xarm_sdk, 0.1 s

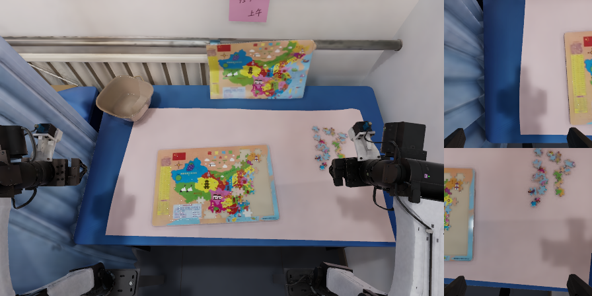R 271 -373 288, 44 3 -90, 7 -100 0, 89. L 279 380 285, 45 0 -89, -2 -100 -1, 89. Camera 24 -48 904, 45 1 -89, 0 -100 -2
right.set_servo_cartesian([271.2, -373.3, 287.6, 179.7, -25.9, 4.3])
right.set_gripper_position(802)
left.set_servo_cartesian([278.9, 380.2, 284.8, -179.2, -26.7, -1.3])
left.set_gripper_position(799)

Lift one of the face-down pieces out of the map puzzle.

right.set_servo_cartesian([263.0, -339.5, 261.9, 179.7, -22.9, 16.4])
right.set_gripper_position(742)
left.set_servo_cartesian([277.4, 354.4, 281.1, -171.4, -33.0, -15.9])
left.set_gripper_position(739)
